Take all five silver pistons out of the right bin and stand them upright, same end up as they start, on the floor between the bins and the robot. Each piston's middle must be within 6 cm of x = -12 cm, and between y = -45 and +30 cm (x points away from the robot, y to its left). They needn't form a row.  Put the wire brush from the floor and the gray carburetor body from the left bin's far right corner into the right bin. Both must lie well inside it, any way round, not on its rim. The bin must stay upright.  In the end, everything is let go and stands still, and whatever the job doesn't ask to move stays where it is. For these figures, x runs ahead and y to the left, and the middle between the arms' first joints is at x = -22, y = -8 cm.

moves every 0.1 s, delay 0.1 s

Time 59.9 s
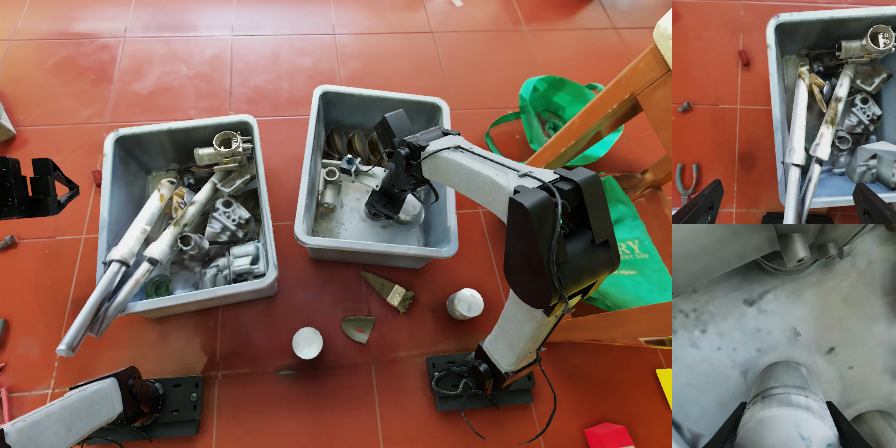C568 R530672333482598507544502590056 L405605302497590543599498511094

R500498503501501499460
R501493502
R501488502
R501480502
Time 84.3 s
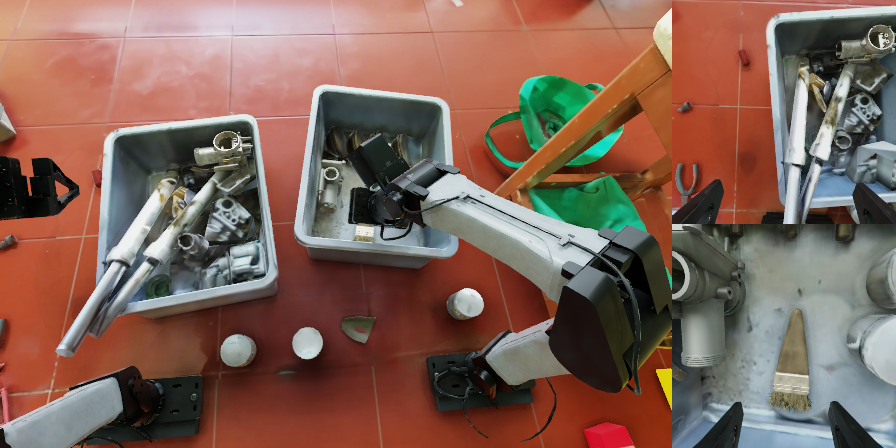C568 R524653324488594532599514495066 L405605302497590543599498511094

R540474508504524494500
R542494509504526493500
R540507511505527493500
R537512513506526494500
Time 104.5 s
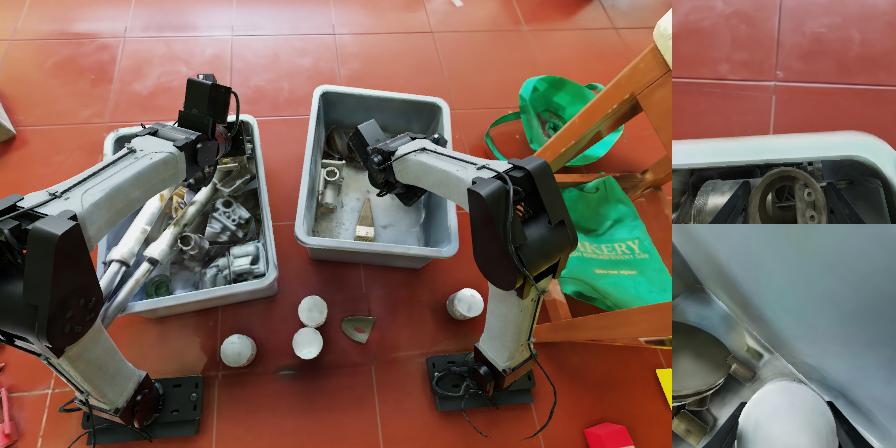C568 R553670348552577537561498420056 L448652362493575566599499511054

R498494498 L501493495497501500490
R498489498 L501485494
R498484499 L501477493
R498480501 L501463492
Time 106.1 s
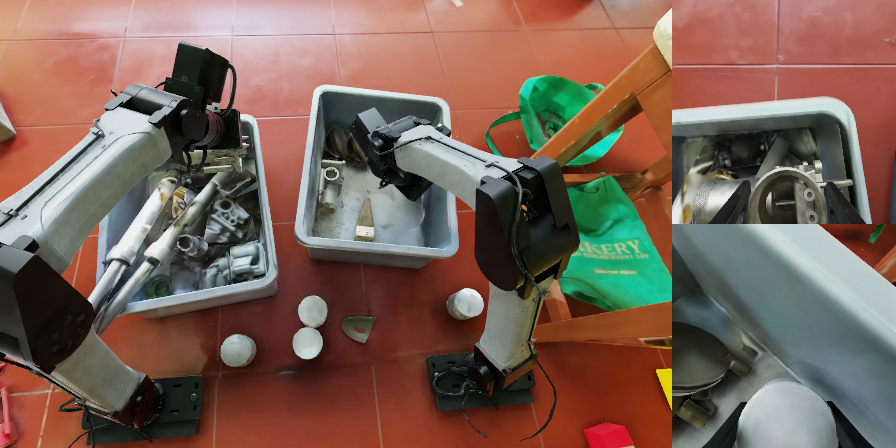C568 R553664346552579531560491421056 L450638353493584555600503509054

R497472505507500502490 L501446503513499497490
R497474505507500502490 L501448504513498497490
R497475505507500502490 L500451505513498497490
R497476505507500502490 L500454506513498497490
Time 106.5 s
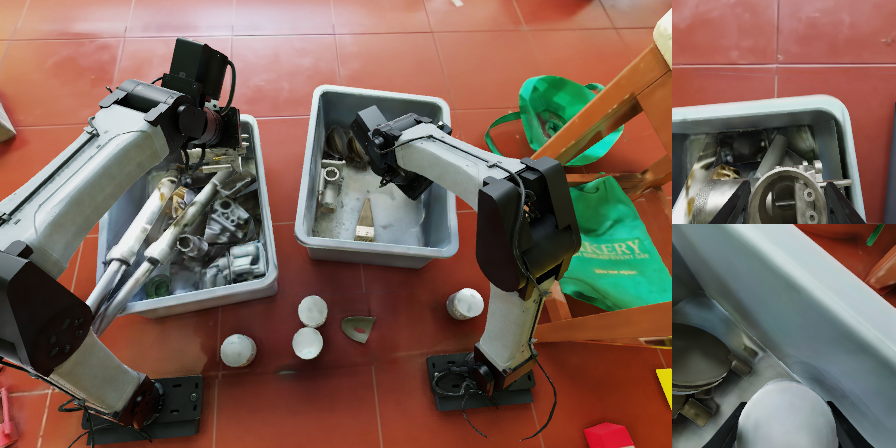C568 R553663346553579531560491421056 L450636353493584554600503509054

R497476505507500502490 L499456506513498497490
R497476505507500503490 L499455506513499497490
R497479505507500502490 L499455507513499497490
R498487504505500501490 L499458507513499498490
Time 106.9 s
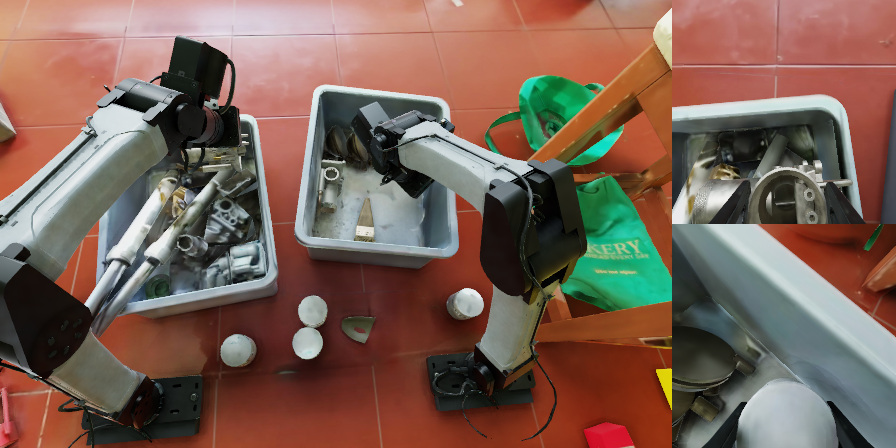C568 R553658347551579534561496421056 L450632353494582557600501509054

R500496502 L499469506510499499490
R502502501 L499486505506499500490
R502503501 L500500504
R501503501 L501507503
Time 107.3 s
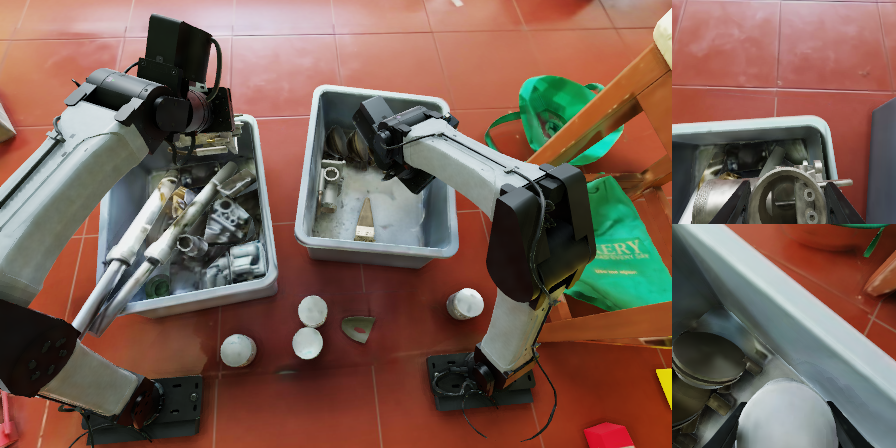C568 R553656348550579535561497420056 L450623354494576564599499510054

R501502501 L501507502
R501503500 L501508502
R501503500 L501508501
R501503500 L500508500
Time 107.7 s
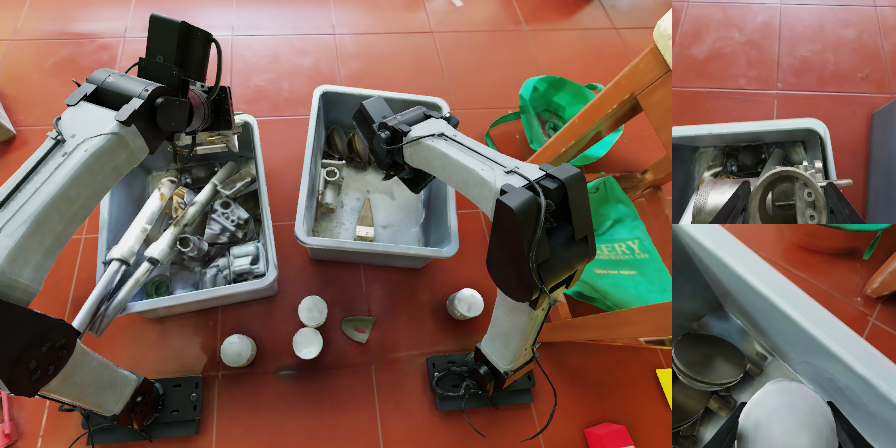C568 R553656348551578536560498420056 L450622354494576565599499510054

R501504499 L500509500
R500504499 L500509500
R500504498 L500508500
R501504498 L500507499
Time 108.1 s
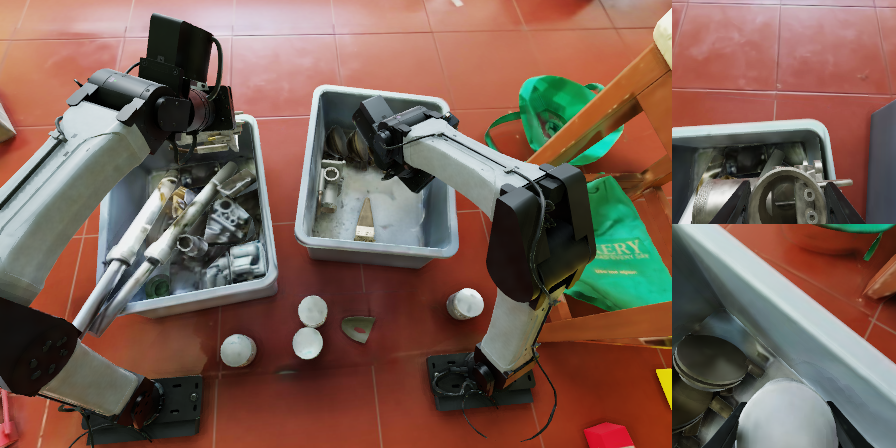C568 R553656348551578536560498420056 L450623355494576565599499510054

R501504498 L499504499
R501503499 L499502499
L500500499
hold
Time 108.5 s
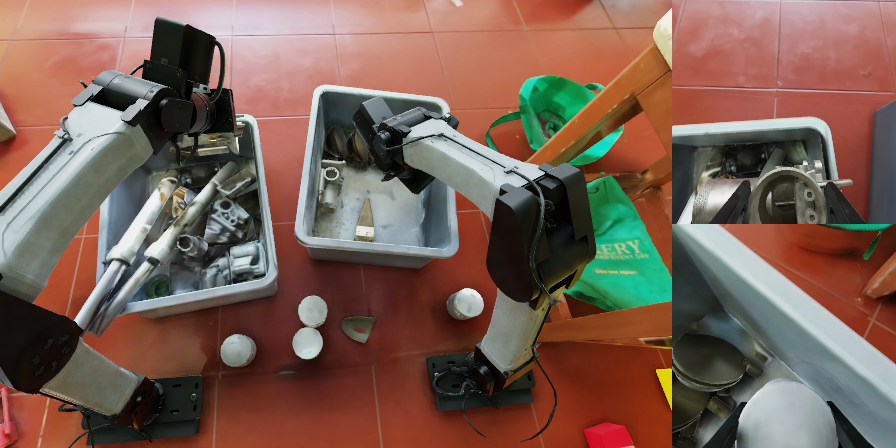C568 R553656348551578536560497420056 L450624354494576564599499510054

hold
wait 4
R500495500 L500493499
R500491500 L501487499
R499480498501500501490 L507479498500504500490
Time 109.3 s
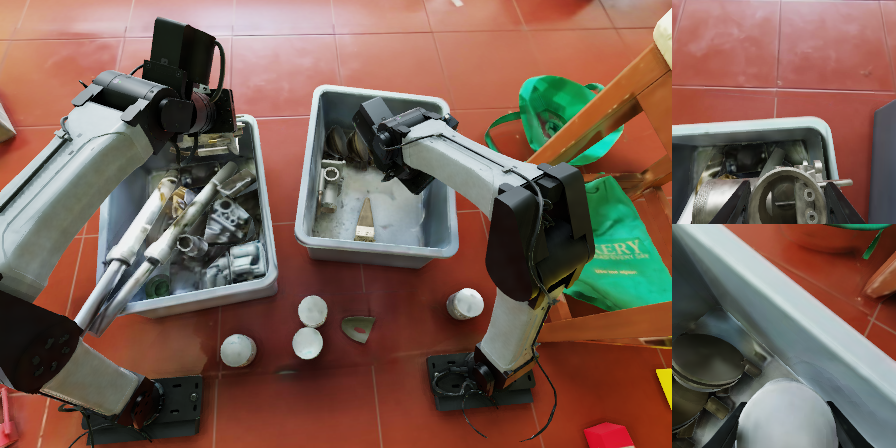C568 R553657348551578536560497420056 L450624354494577563599500510054

R499468497502499501490 L513471498502506499490
R497454496503498502490 L523471495503512499490
R496442494505498502490 L532476492503517499490
R496444493506497503490 L529482491502517498490
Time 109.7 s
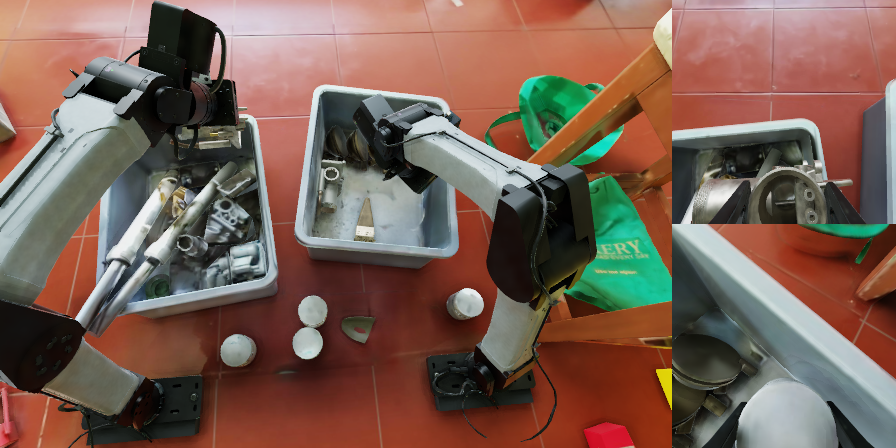C568 R553651347551578535561496421056 L455619354498576565600500503054

R496445486506495503490 L532482490504519497490
R497449478505494502490 L534481490506520497490
R497457480504495501490 L531480491507518497490
R496461473503492501490 L537480489508521495490
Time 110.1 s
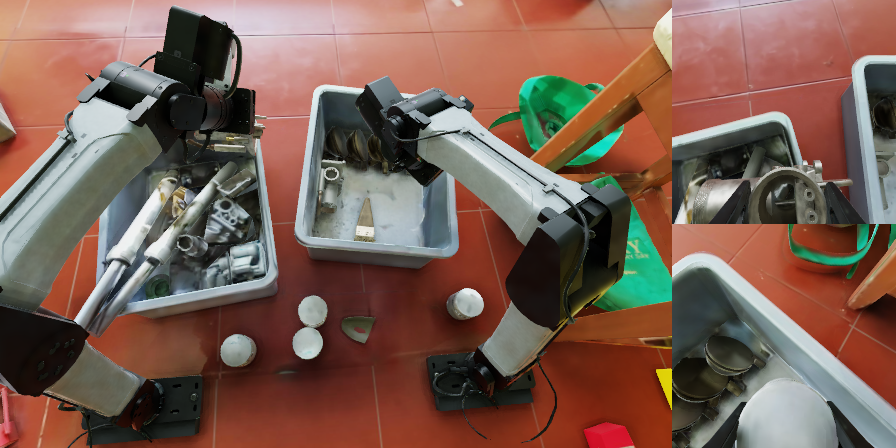C568 R551638343547577542564503423056 L464620351509577564599500486054

R496467466503491501490 L540480489509523494490
R498474471502492500490 L531479492508519494490
R497474468503491501490 L535479491509520493490
R496477466504490501490 L540480491510523493490
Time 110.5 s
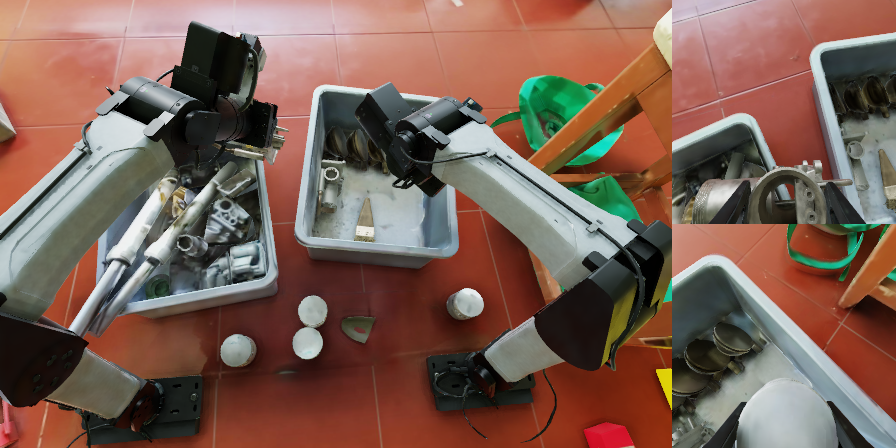C568 R550631334543577547569505428056 L473621349521575562595499470054

R497483471503491501490 L533481492509519493490
R495484469504490502490 L537480490509521493490
R495487467505490503490 L540479490509522492490
R496490472504492502490 L533479492508519492490
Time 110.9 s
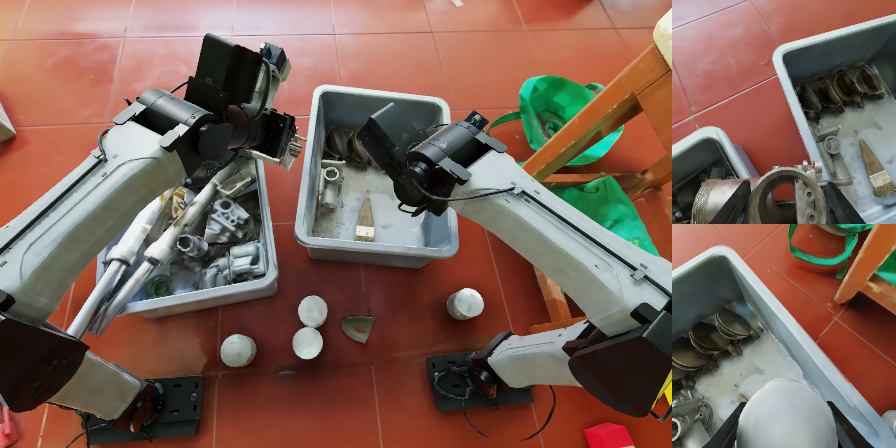C568 R549629323539576552576506435056 L483622346533573560588498453054

R493489470505491503490 L537481490508521492490
R494490468505491503490 L540485490508523492490
R496493472504492503490 L534487492507519493490
R495492470505492504490 L539490490506521492490
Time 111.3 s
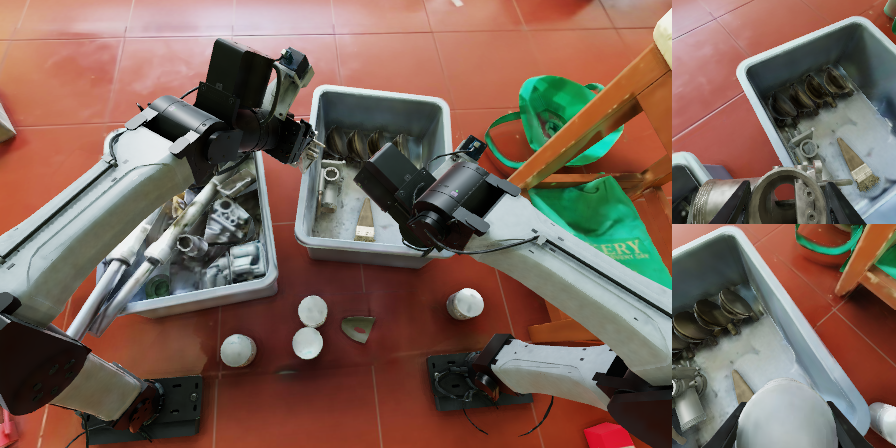C568 R546628313531575558583508445056 L492620343546569556579497439054

R495494466505492504490 L543494490505523492490
R497496472504494503490 L536497493504520493490
R497497469503494504490 L540498491504522493490
R498499467504494504490 L543494490505524492490
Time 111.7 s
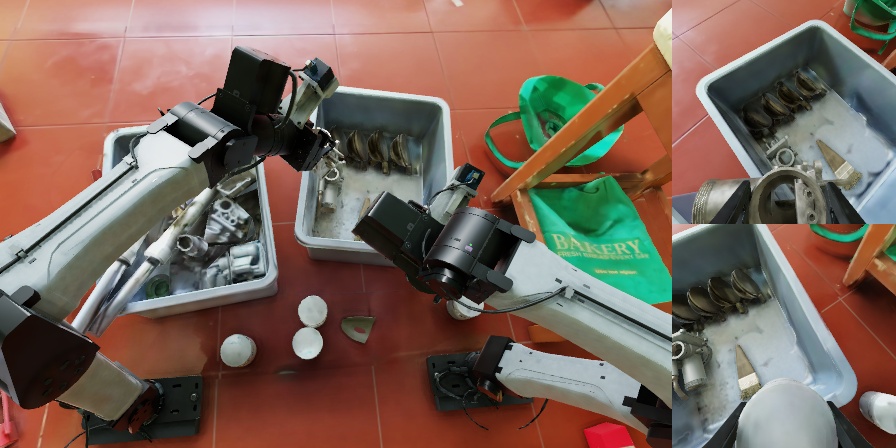C568 R544628304524574562587512452056 L501623341556567548568495427054

R499499471503495503490 L537488492505521491490
R500504470502495503490 L542485491506523490490
R501510471502495502490 L545481490506524489490
R502510475501496501490 L538479493506521489490
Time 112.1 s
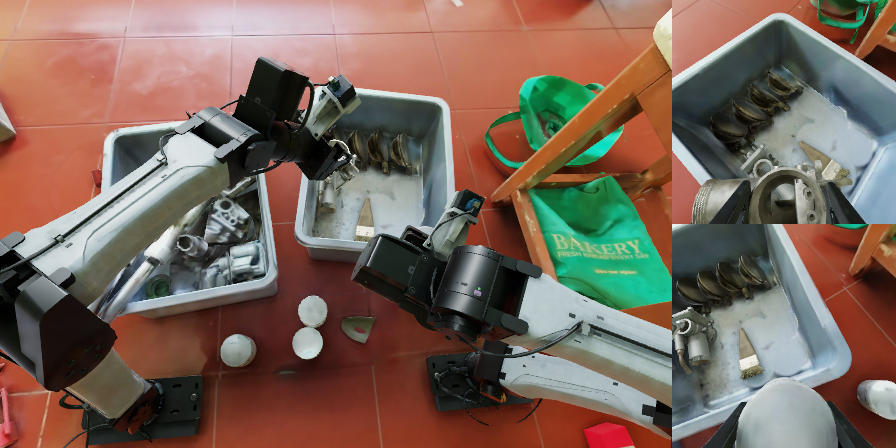C568 R542631294517574565591513461056 L510627339565566537555493416054

R501515476500496501490 L542482490506523489490
R501519477500497501490 L544487487505525489490
R502516482 L537486489504521490490
R500520483499498502490 L539491486503523490490
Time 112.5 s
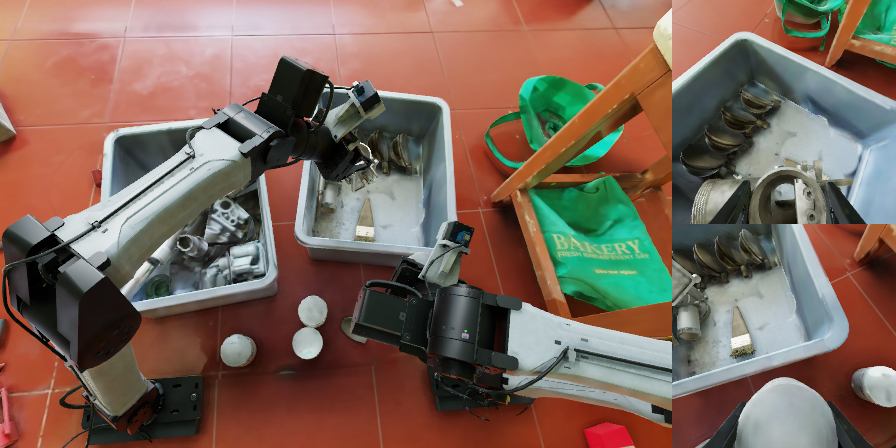C568 R541639286515574566594510468056 L520628337574562527539493408054

R499524484498498502490 L540493485502525490490
R500521486 L533490488502521490490
R498522488497499501490 L532500484499522492490
R496524490497500502490 L531508480497522494490
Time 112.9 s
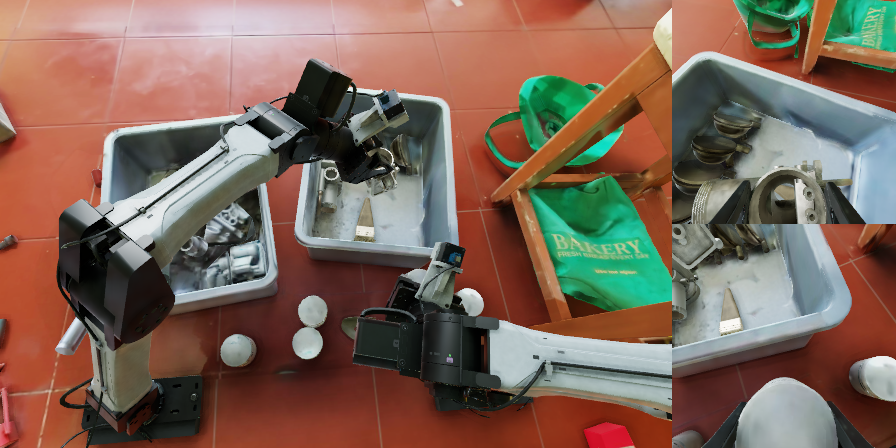C568 R542645282514574566595509470056 L529631336579559515524492403054

R497529489496499500490 L535511482497523493490
R498531490495499500490 L531520481496522495490
R497531492494500500490 L526526479494520497490
R496532492494500500490 L521527480493519497490
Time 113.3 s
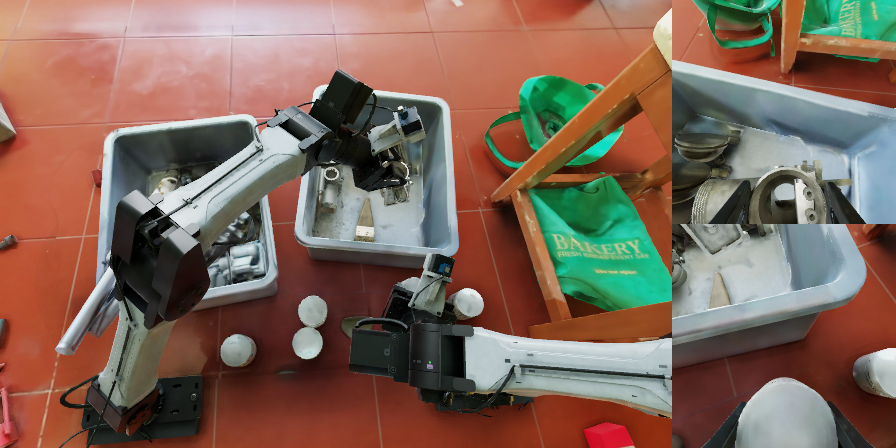C568 R542655281516574565596505471056 L539641334580559501508490401054

R496531493494500500490 L516528483493515498490
R496528493494500500490 L511526485492513498490
R495523494494500501490 L508521485492510498490
R496519494494500501490 L507514487493509497490
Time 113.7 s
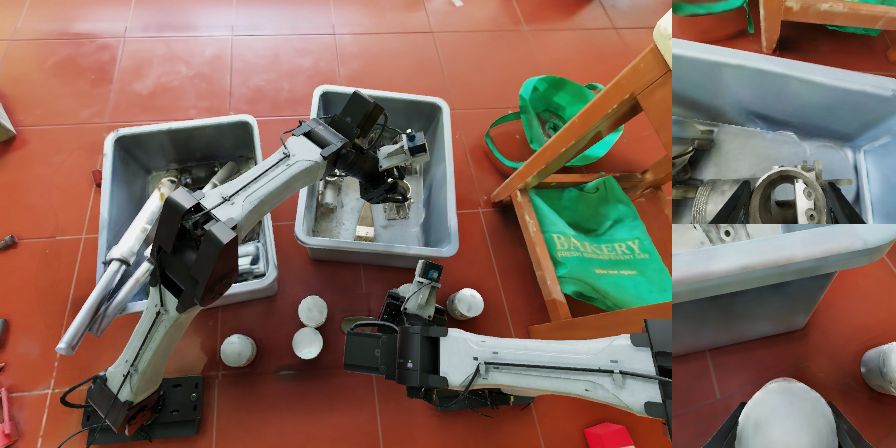C568 R542664280518576563596501471056 L542656332577563491501484401054

R497513495495500501490 L506503487494508496490
R498512495495499500490 L507498488495507495490
R499512495495499499490 L506497488495507495490
R501512495495499498490 L505500488494506496490
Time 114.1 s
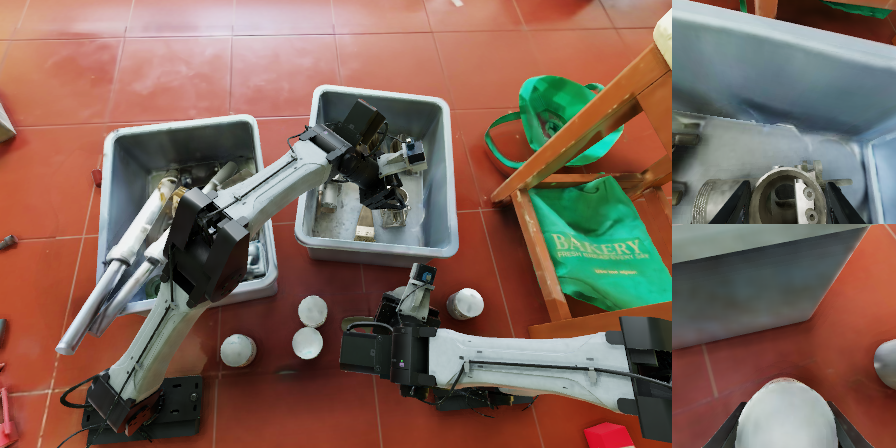C568 R541667280518576562596502471056 L542659332576564489500483401054

R501511495495499498490 L505503489494506496490
R501509495495499499490 L504506489493505497490
R502509496495499499490 L503508489493505498490
R502509496495500498490 L502511489493505498490
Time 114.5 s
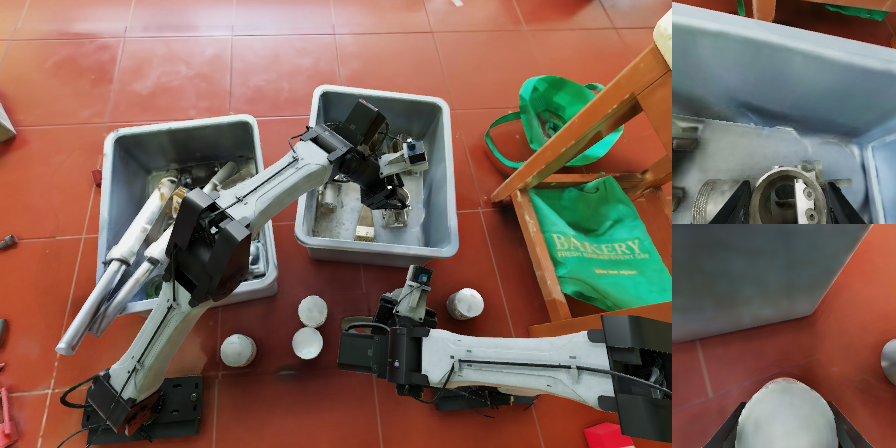C568 R541670279518577562596501471056 L543659332577563488499483401054

R503509496496500498490 L502514489493505499490
R502507495496499498490 L501514488493504500490
R502504495496499499490 L500514489493504500490
R502504495496499499490 L499514489493504500490
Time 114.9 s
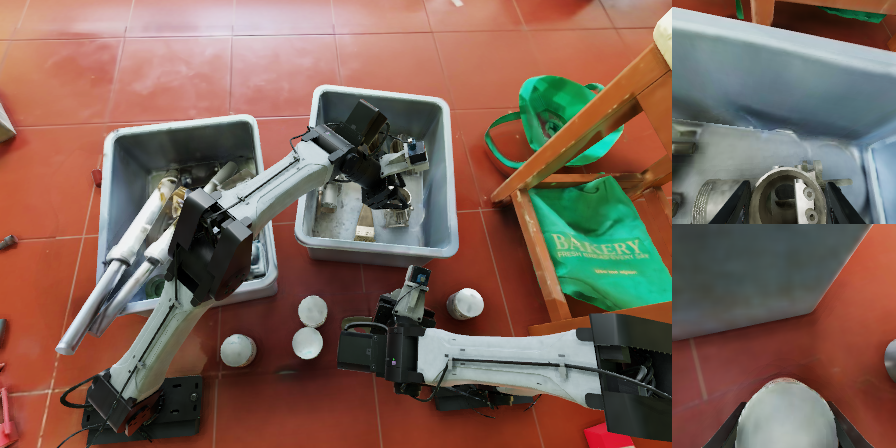C568 R541671279519577561596500471056 L544659332577562487498483402054

R502504495496500499490 L499514489493504500490
R502504495496500499490 L499514489493504500490
R502504495496500499490 L499513488493504500490
R502504496496500499490 L499513489494503501490
R502504496496500499490 L498513491494502502490
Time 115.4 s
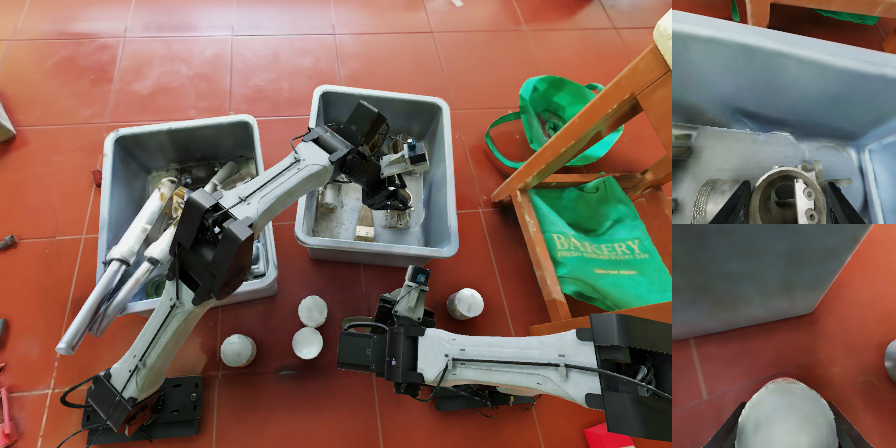C568 R541671279519577561596499471056 L544659331579560485495481402054

R502503495496500499490 L497512492495502502490
R502503496496500500490 L497512493495501503490
R502503496 L496511494496500503490
R502503496 L496511495497500504490
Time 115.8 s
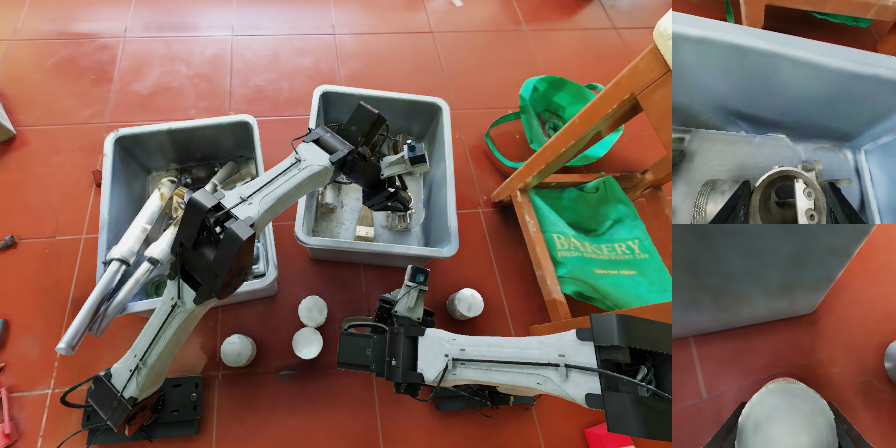C568 R541671279519577561596498472056 L545659330579559483494480402054

R502503497 L496511496497500504490
R502503497 L496510496497500503490
R502502497 L497509497498500503490
R501502497 L497509498499499503490
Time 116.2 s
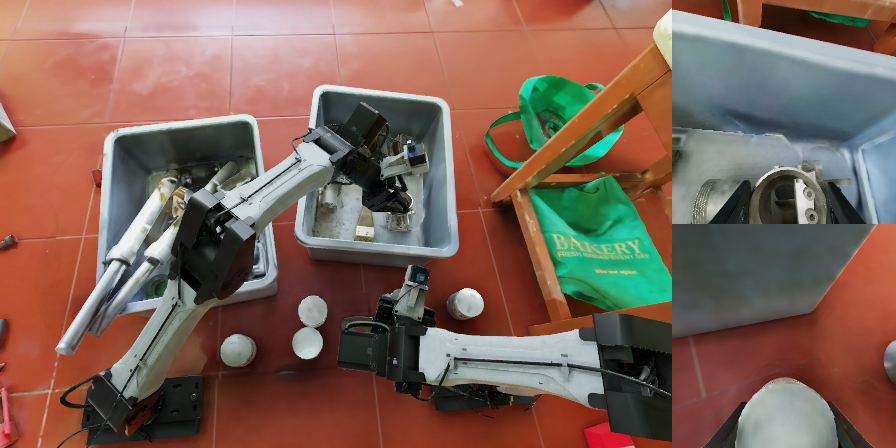C568 R541671279518578560596499472056 L545660330579559482493479402054

R501502497 L497509498499499503490
R501502497 L497509498499499503490
R501502498 L497509498499499503490
R501502498 L497509498499499503490
R501502498 L497509498499499503490
R501502498 L497509498499499503490
R501502498 L497509498499499503490
R501502498 L497509498499499503490
R501502498 L497505498499499503490
R501502498 L497502498499499503490
R501502498499501500514 L497502498499499503519
R501502498499501500514 L497502498499499503519
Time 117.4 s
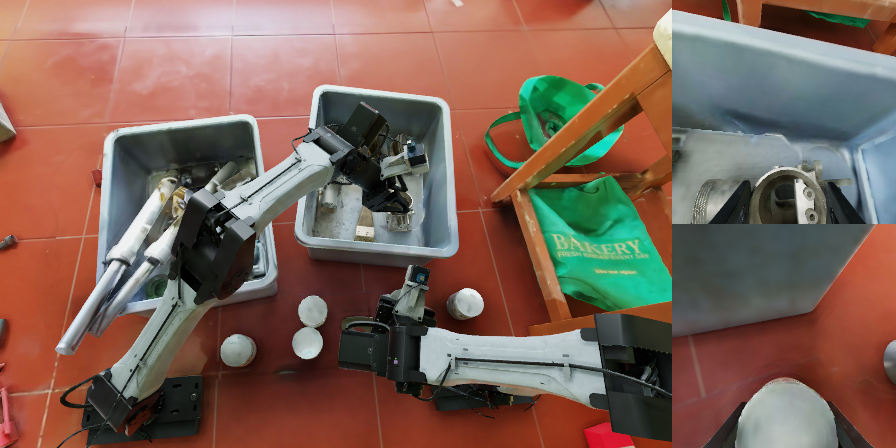C568 R541671279518578560596499472056 L545660330579559482493479403055

R501502498499501500513 L497502499499499503516
R497494507505499500500 L500498503
R495490511508499500500 L501497505
R495490511509499500500 L501496505
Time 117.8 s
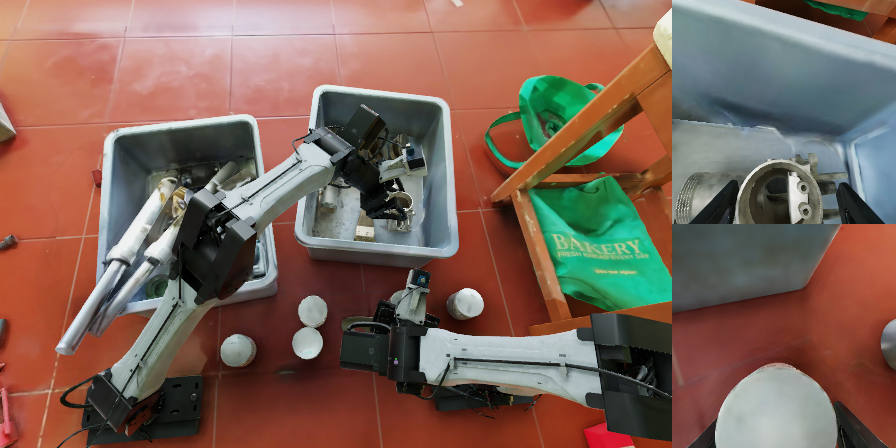C568 R542675276520583552596495471069 L543661328577560479494474404071

R495482511509499501500 L501496505
R496474511509499502500 L501495505
R497464510509499502506 L500478505505499497507
R499457509509499502506 L499462504506499495507
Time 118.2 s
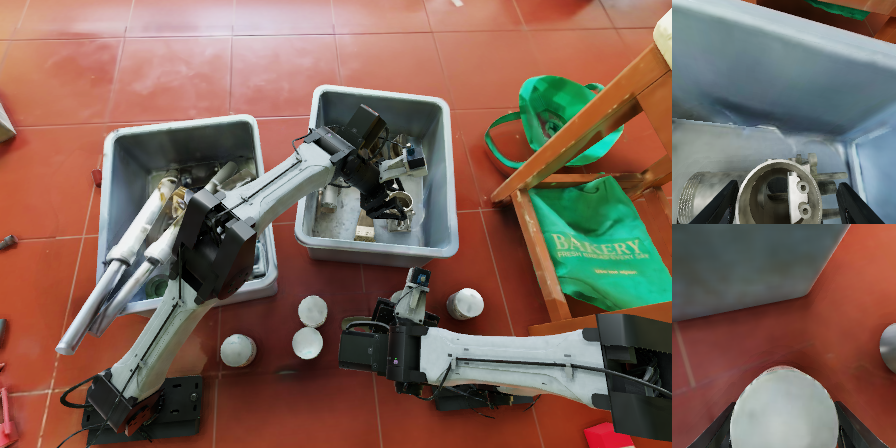C568 R541670277518582555595499470072 L543661328577561480494475403074

R503442510509500502515 L493443504507498495513
R507430511509500502513 L488425505509497494510
R508444509508500500514 L491425505509498492512
R511467508507500497508 L496430505509500490508
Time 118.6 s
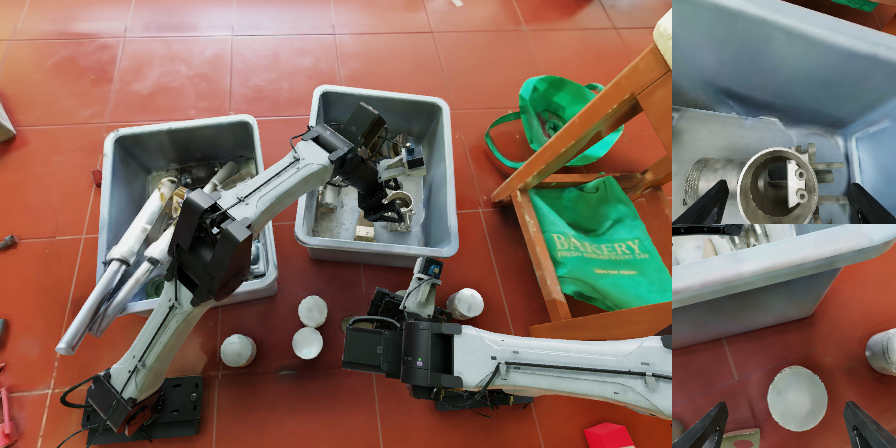C568 R539652278511580558595509470092 L541655328574565484498478403092

R518465512506502494500 L487428506509498492500
R520447519506504496500 L475425508508496495500
R513450518507503499500 L478428508508496494500
R520460523505503497500 L473426511509495494500
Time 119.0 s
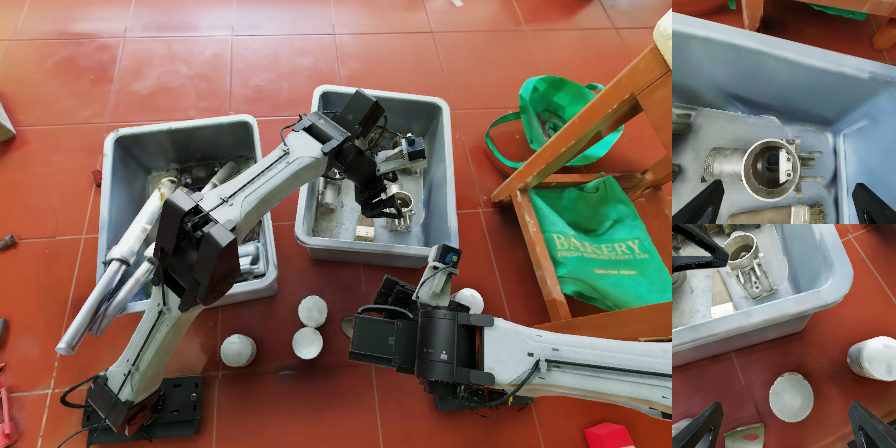C568 R542640282514579559593510464093 L535647329572568488502480402094

R528475527502504491500 L470431511509494496500
R529477531501506491500 L468438509508494498500
R518479524502502494500 L474445507507495497500
R514490519501500495500 L477450506506496497500
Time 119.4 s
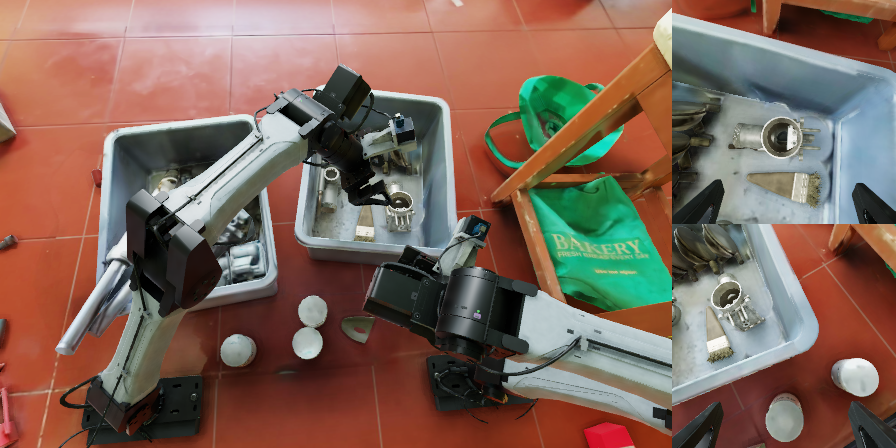C568 R550636289525579556589504455093 L527640331568573494509483402094

R513498518501499495500 L479453505506497497500
R511501518501500496500 L481453505506497496500
R508503516501500497500 L483449507508497494500
R505504513 L486445507509497493500
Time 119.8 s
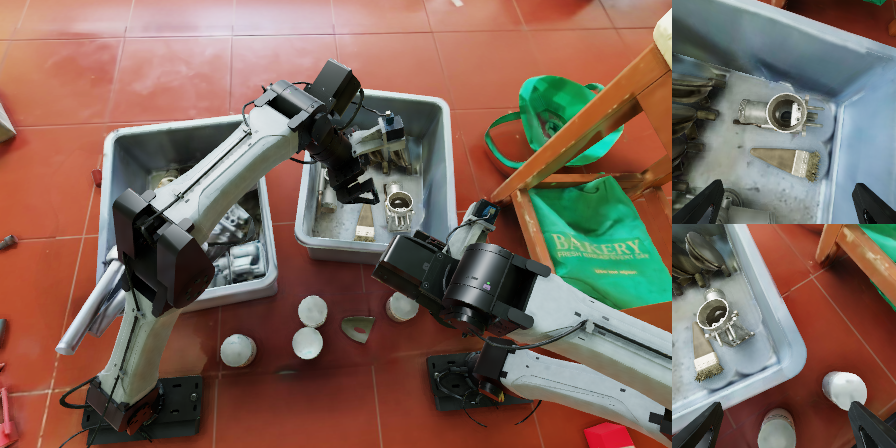C568 R554636293529579554588500452093 L522642331563577494513481403094

R504504512501499498500 L489444507509498492500
R503505511 L491446506508498491500
R503504511501499499500 L492449506508499491500
R503505510501500499500 L491450506508498491500
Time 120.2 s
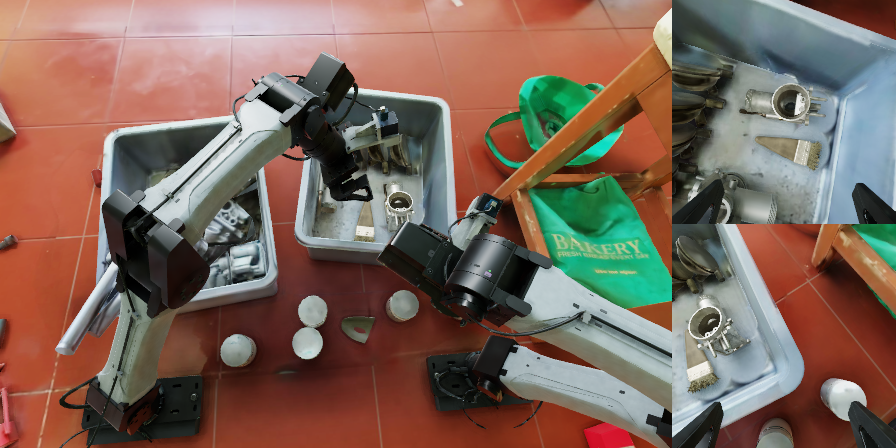C568 R556637296531579552587499450093 L519640331561579495516482403094

R502504510 L492449506509498491500
R501503507 L495448506509499490500
R499502505 L497450505509500490500
R499500504 L498453505508500490500
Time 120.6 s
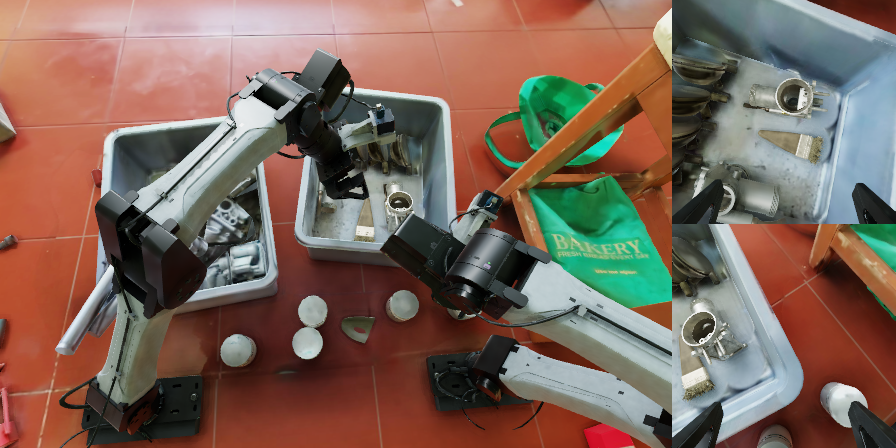C568 R557638297532579552586498449093 L517639331560580496517483403094

R499500504 L499453506508500489500
R499500504 L500452506508500489500
R499500504 L501455505508500489500
R500500504 L503463502506501491500
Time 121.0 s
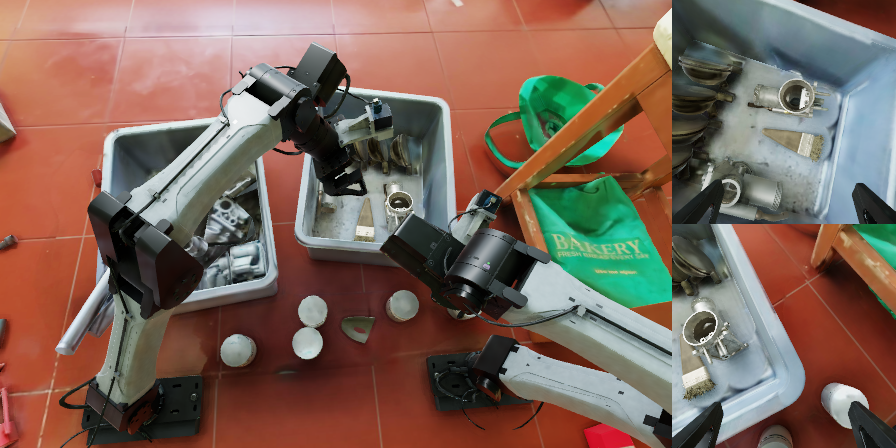C568 R556639297531579552587499450093 L516631333564577501518487402094

R500499503 L505477499504501493500
R501498502 L505494499501501497500
R501498501 L503507500
R501498501 L501511499497500502500
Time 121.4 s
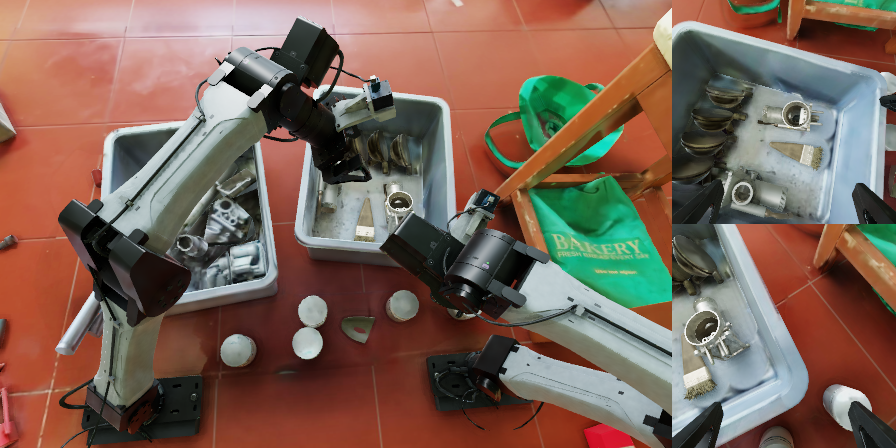C568 R556639298531579552587499451093 L517624333568573504516491402094

R501498501 L500511499497500502500
R501498501 L500511499497500502500
R501498501 L500511499497500502500
L500511499497500502500
L500511499498500502500
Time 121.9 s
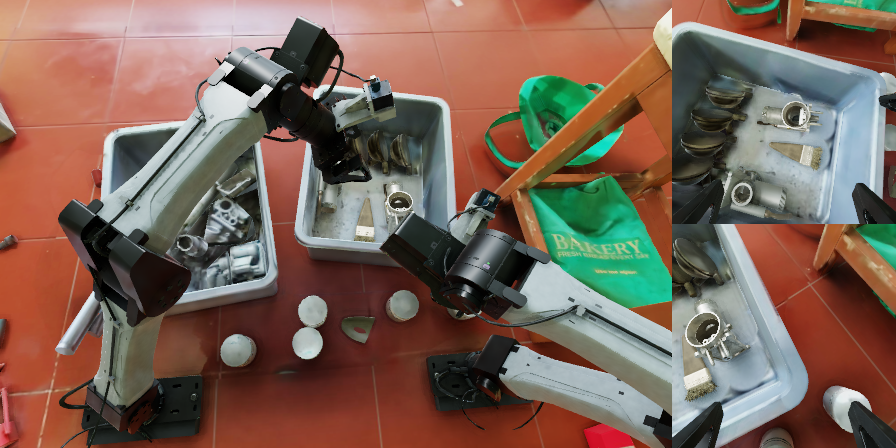C568 R556639298531579553587499451093 L517624333568573504516490402094

L500509499
L500506500
L500503501
hold
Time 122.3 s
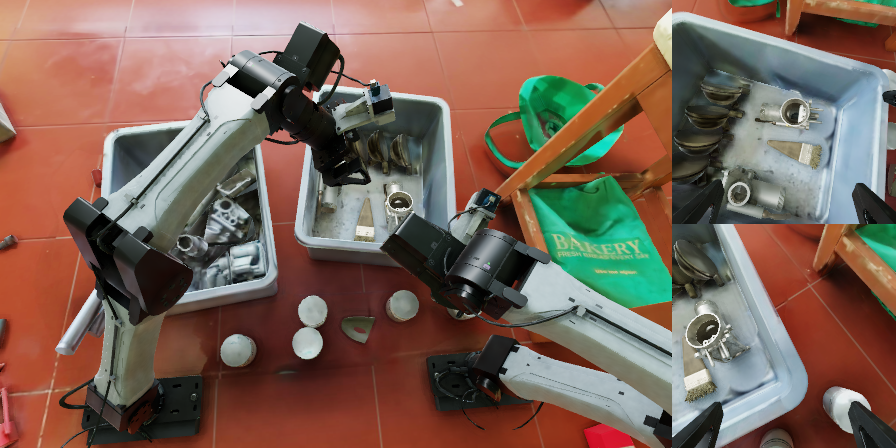C568 R556639298531579553587499451093 L517627333567574502516489402094

hold
hold
hold
hold
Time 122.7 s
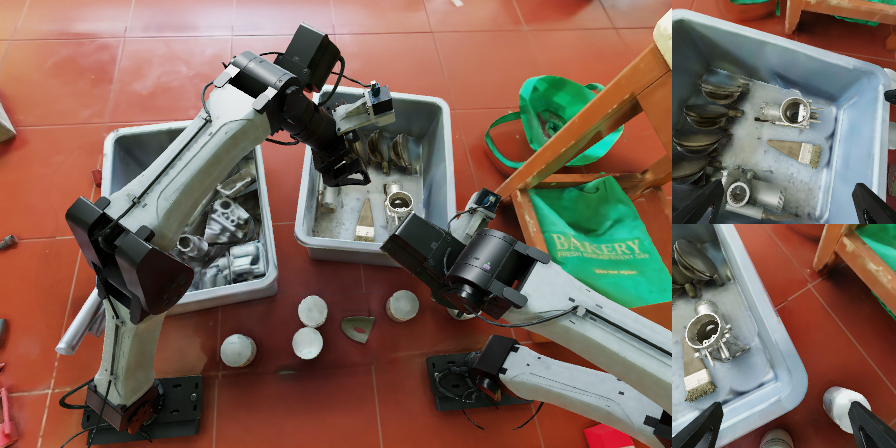C568 R556639298531579553587499451093 L517627333567574502516488402094

hold
hold
hold
hold
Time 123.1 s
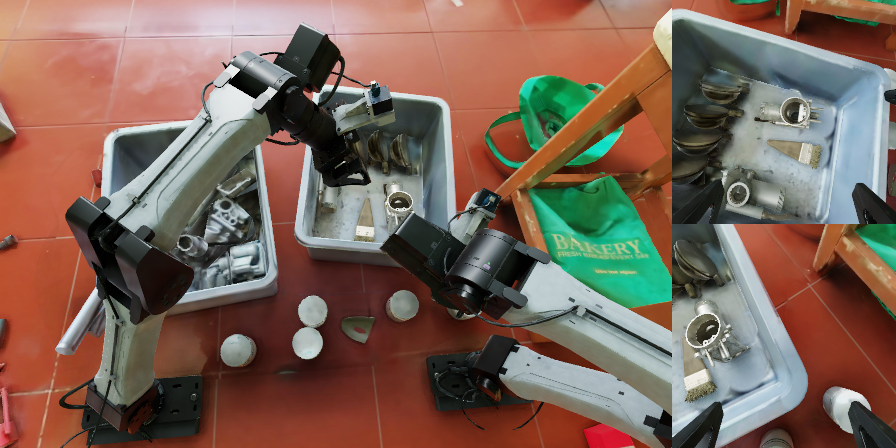C568 R556639298531579553587499451093 L517627333567574502516488402094

hold
hold
hold
hold
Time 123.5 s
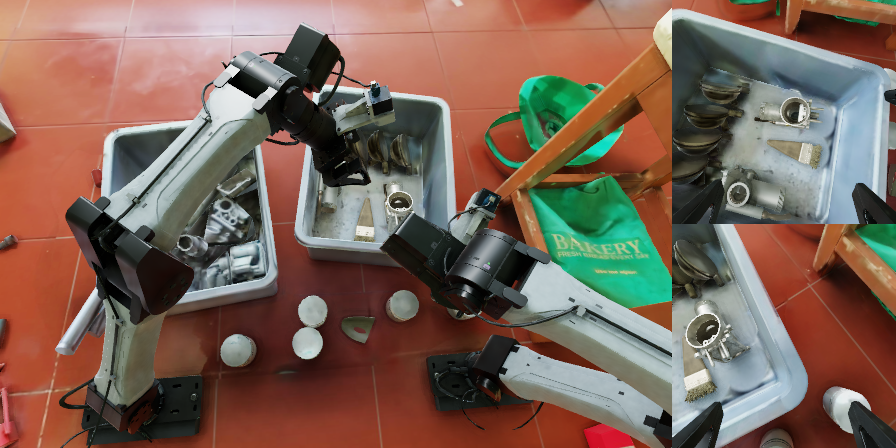C568 R556639298531579553587499451093 L517627333567574502516488402094

done
